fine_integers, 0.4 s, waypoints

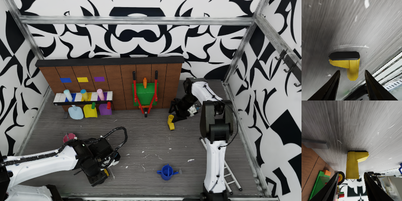R 418 -189 66, -10 49 -86, -98 -21 0, 59. L 122 156 33, 0 -3 -100, -83 -56 2, 59. Camera -127 -58 870, 63 -2 -78, 0 -100 2
41755,-18900,6618,-21393,17325,5751,5928,12215,15598,3327,27495,-14571,277,5940

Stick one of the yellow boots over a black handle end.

41340,-18035,4861,-21431,17340,5883,6048,11743,16060,1517,27496,-14746,-123,5968
